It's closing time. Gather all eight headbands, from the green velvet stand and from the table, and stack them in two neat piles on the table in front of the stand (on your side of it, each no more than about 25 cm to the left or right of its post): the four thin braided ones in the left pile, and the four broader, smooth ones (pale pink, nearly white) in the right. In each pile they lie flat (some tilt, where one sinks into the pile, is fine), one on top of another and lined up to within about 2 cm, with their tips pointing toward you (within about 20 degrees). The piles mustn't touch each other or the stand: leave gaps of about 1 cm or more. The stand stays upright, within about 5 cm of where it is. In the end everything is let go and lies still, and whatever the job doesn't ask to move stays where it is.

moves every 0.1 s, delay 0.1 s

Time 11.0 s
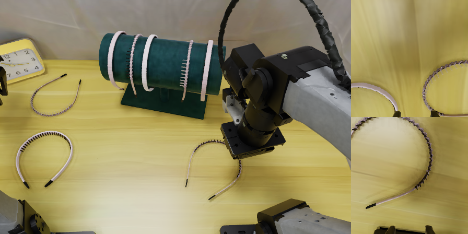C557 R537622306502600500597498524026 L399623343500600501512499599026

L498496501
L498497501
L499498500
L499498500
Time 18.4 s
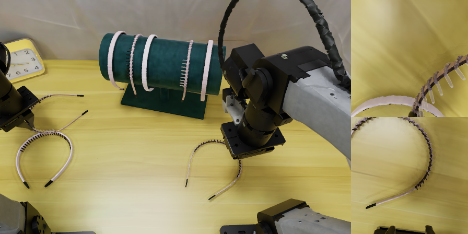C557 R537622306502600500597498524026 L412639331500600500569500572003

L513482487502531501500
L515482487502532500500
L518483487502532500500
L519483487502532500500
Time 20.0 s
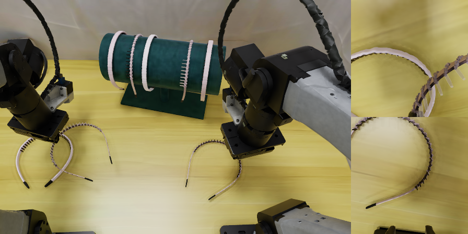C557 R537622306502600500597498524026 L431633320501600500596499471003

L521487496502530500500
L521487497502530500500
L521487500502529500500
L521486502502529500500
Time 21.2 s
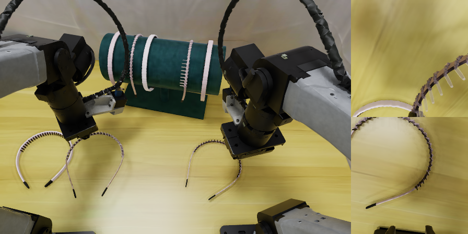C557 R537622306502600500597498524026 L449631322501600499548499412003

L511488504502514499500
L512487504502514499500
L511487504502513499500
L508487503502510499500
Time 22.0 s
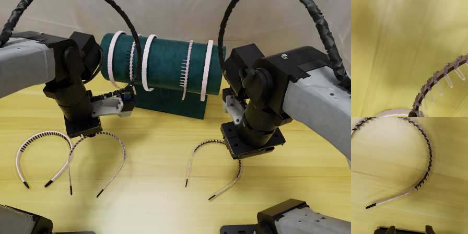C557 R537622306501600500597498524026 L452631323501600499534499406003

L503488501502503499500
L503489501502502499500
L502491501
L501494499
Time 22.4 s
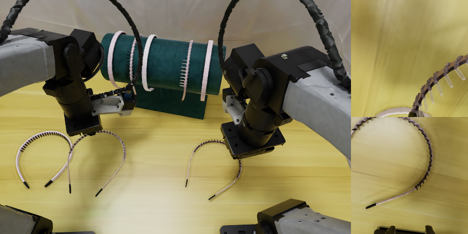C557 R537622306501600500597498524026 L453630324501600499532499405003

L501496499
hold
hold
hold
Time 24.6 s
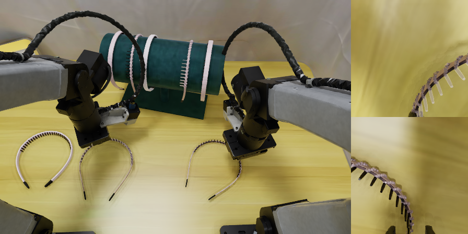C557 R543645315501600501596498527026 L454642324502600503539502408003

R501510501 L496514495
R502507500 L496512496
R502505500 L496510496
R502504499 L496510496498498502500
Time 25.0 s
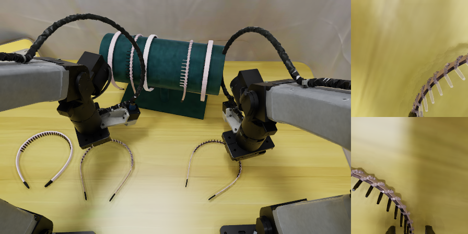C557 R543647316501600502596498527026 L454643324502600503539502408003

R502504498 L496510495498498502500
R502504498 L496509496
R501503498 L497505498
R501503498 L499502500
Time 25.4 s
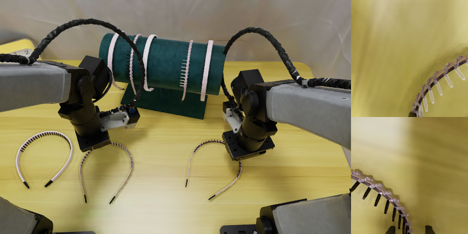C557 R543647316501600502596498527026 L454645323501600501540500408003

R501503498
R501502498
R501502498
R501503498
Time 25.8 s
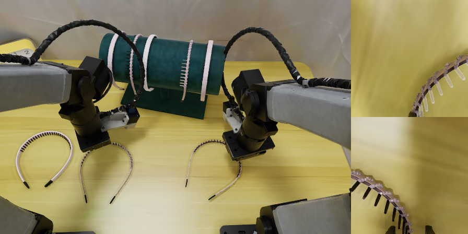C557 R543647316501600502596499527026 L453646323500600501540501408003

R501502498
R501503498
R501503498
R501502498
R501502498498500499495 L500499500500501499529
R501502498498500499495 L500499500500501500529
R501502498499500499490 L500499500500501500519
R501502498499500499490
R501502498499500500491
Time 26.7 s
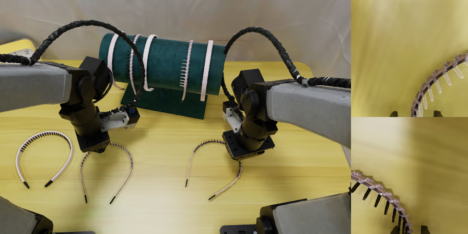C557 R543647316501600501596499527019 L453646323500600501540501408031

R501502498499500500493
R501502497499500499494
R501502497499500499495
R501502497 L499484500501499499500
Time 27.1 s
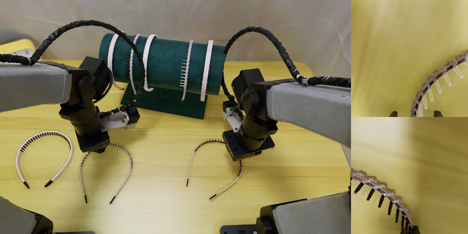C557 R543647316501600501596499527004 L453646323500600501540501408032

R501502497 L498469500501499498500
R501502497 L498466502502498498500
R501502497 L496465506507495494500
R500502497 L492470505509492491500
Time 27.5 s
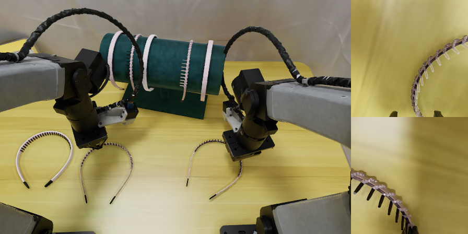C557 R543647316501600501596499527002 L453640323501600502540502408032

R500502497 L488474504512489488500
R501502497 L488477505515488485500
R501488496 L489481506516487484500
R501473495 L491481511517487483500
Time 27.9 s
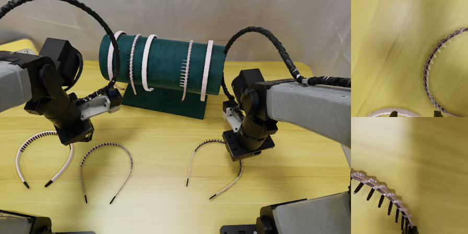C557 R543647316501600501596499527002 L448631324510598516552508415032

R505466484499496500500 L493479516519488482500
R508459478501493500500 L493478517521488482500
R492464481503488501500 L493478517521488482500
R475473483501486500500 L494478517521489483500
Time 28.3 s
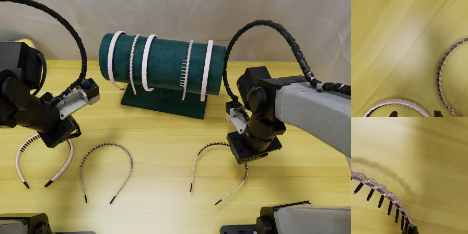C557 R545641312501600500595499530002 L443627325520592533565513425032

R471482489500487500500 L497480517517492486500
R466483498501490501500 L498481517516493487500
R463482506503494501500 L498481516515493488500
R455481509503493502500 L495481515516492487500
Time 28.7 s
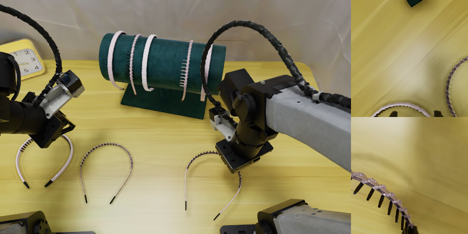C557 R536638307502600498589499546002 L440623327526584547574514434032

R464483509503496502500 L497483514514494490500
R465483509503497502500 L497482515514494490500
R461483508503496502500 L496481515515493490500
R453482508503494503500 L493479514516492489500
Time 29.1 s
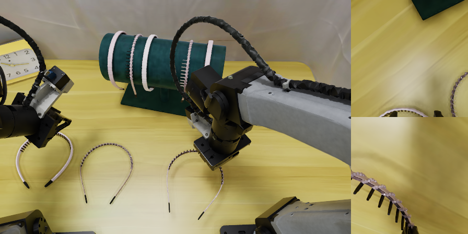C557 R525636308503600498584499554002 L438620328529577557580513441032

R462484508504496503500 L495480513514493490500
R462484508504496503500 L495479514515494490500
R459483508503495503500 L495479514515494490500
R451482510503493503500 L492478514516492489500
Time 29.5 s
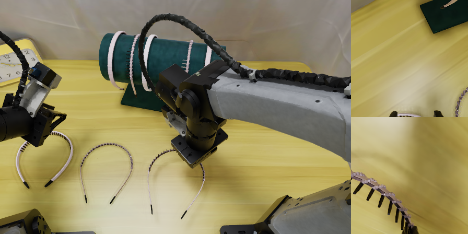C557 R513634309503600498579499561002 L436618330530569566585511449032

R461483509503495504500 L494479513515494491500
R463483508503495503500 L494478514516494491500
R461484508502494503500 L493477513516494491500
R452483511502491503500 L491475514517493490500
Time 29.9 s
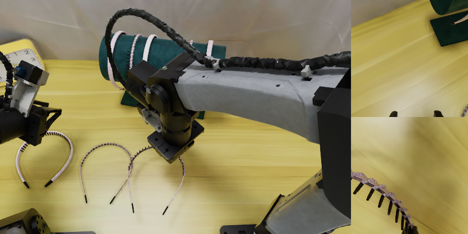C557 R501633312502600499573499568002 L434615331529561574590508457032

R462484509502493503500 L493476513515494492500
R464484510502493503500 L493475513516494492500
R463484510501491502500 L492474512517494492500
R457484513501490502500 L489474512517493492500
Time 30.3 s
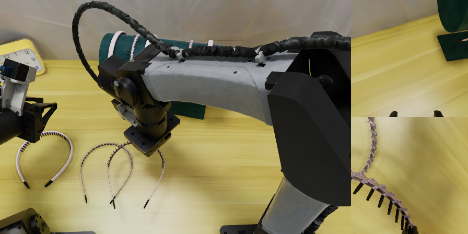C557 R491632315501600500569499572002 L432613333528552580593505464032

R463486510502491502500 L491475511516494493500
R470486507501492502500 L493475511515495494500
R476485505501492502500 L494476509514496495500
R476485506501493502500 L493476509513496496500
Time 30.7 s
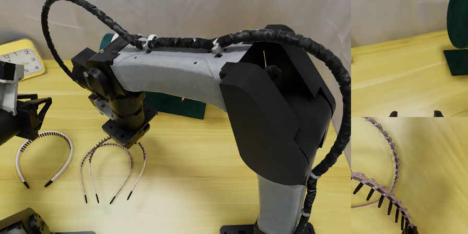C557 R478631320501600501562499578002 L430610334525542587596500472032

R478486505501493502500 L493478508513496497500
R481487503501494501500 L494479507512497497500
R484487502501495501500 L495481506511497498500
R486487501501496502500 L495481506510498499500
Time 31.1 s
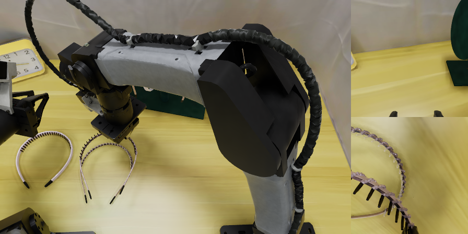C557 R473631322500600501558499582002 L428609335523536590597497476032

R487487501501496502500 L496482505510498499500
R486487502501496502500 L495483505509498499500
R485487502501496502500 L495483505509498499500
R487487501501497502500 L495483504508499500500
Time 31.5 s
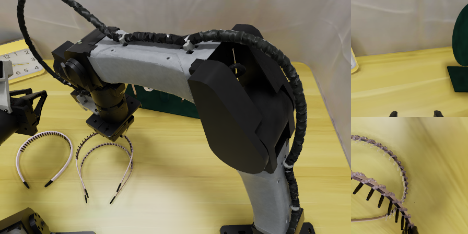C557 R470631323501600501556499583002 L428607336522533592598495478032

R491487499501497502500 L496485504508499501500
R493487498 L497487503507500501500
R494488498 L498487503506500501500
R493488498 L498487503506500501500
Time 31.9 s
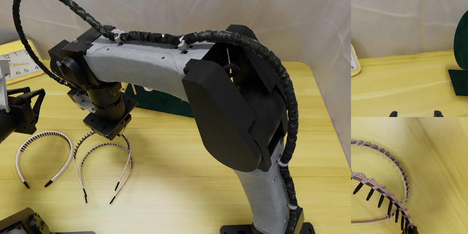C557 R469631324501600501554499584002 L427606336521531593598494479032

R493488499 L499488503506500502500
R494489499 L499490502505500502500
R496492499 L499494501503500501500
R499495499
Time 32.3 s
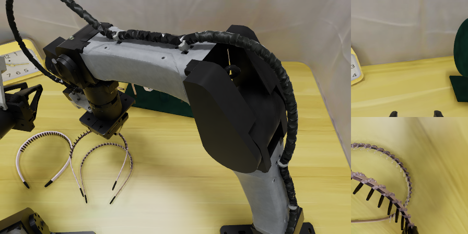C557 R468629324499600502553499585002 L427604337521527594598496479032

R500496500
R499497500 L500502500
R499497501 L500503500
R499498500 L500503500
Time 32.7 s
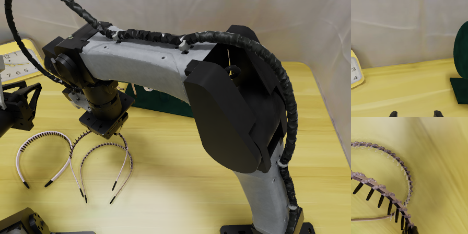C557 R468628323500600501553499585002 L427603337521525594598497479032

R499498500 L500503500
R499498500
R499498500
R499498501
R499498501
R499498501
R499498501
R499498501
R499511501
R499522500501501500500
R500523500
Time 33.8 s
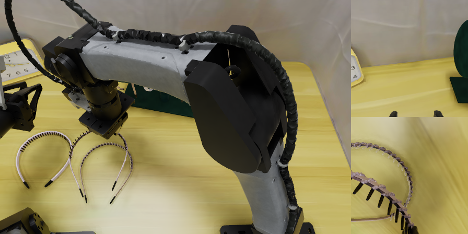C557 R468628323500600501553499585002 L427603337521526594598496479032

R502527499
R501528499
R502529499
R502528499500501497500
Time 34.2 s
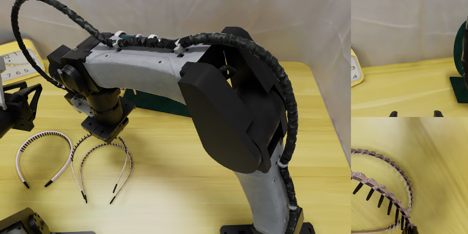C557 R467634323498600502553499585002 L427603337521526594598496479032

R502527499500502497500
R503527499499502496500
R505527498499502495500
R506528498498501495500
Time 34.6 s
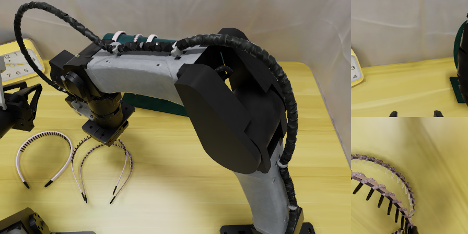C557 R466636324496600503553499585002 L427603337521526594598496479032

R507530497498501495500
R508531497498501494500
R508531497498501494500
R507527497498501494500
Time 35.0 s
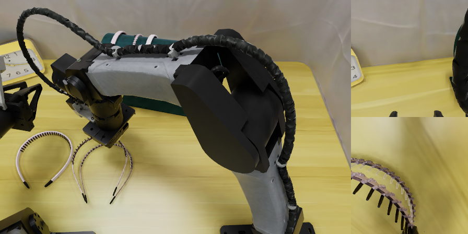C557 R466638324496600504553499585002 L427603337521526594598496479032

R508524497498501495500
R508522497498501495500
R508522496498501494500
R508520497498501494500
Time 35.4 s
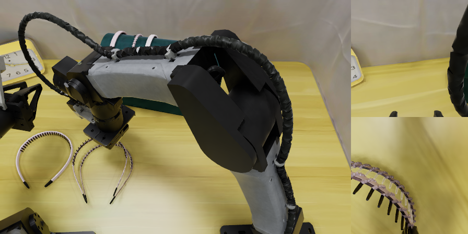C557 R466640324496600504553499585002 L427603337521526594598496479032

R508520497498501494500
R508518497498501495500
R506512498499501496500
R503505499
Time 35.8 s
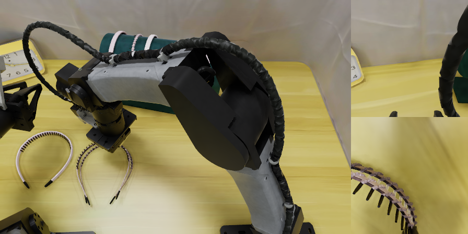C557 R467644323499600501553499585002 L427603337521526594598496479032

hold
hold
hold
hold
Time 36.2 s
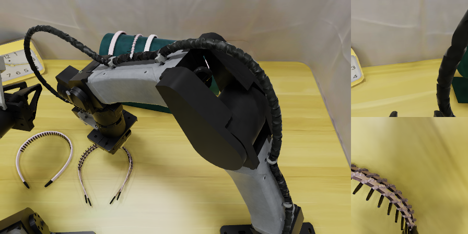C557 R467645323500600502554498584002 L427603337521526594598496479032

R500499500500500500524 L501500500
R500498500500500501524 L500499500
R501484500500499501516 L500500500
R502469499
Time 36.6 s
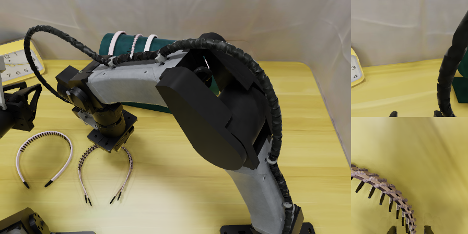C557 R467645323500600502554498584025 L427603337521526594598496480032

R502465500501499501500
R504456501506495506500
R509451501510490510500
R515450499513485513500
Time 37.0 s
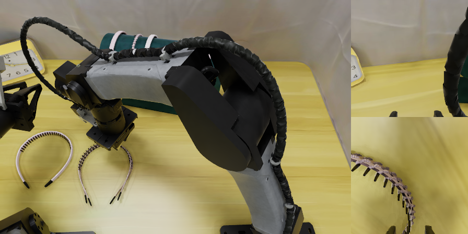C557 R469640322500600503553498585026 L427603337521526594598496480032

R516454500515482514500
R515461503517481515500
R512464504518480515500
R512465506518480516500
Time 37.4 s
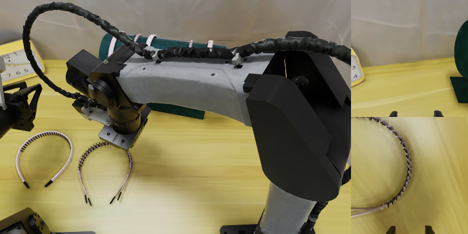C557 R476628319488598513539493592026 L427603337521526594598496480032

R511462508519480517500
R511461509519480517500
R510461507519480517500
R509462505519479518500
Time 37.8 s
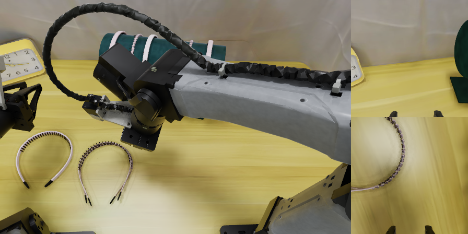C557 R482620319473593525525482595026 L427603337521526594598496480032

R509462503518479518500
R509462502519478517500
R508460501519478518500
R506464500517479516500 L515499500
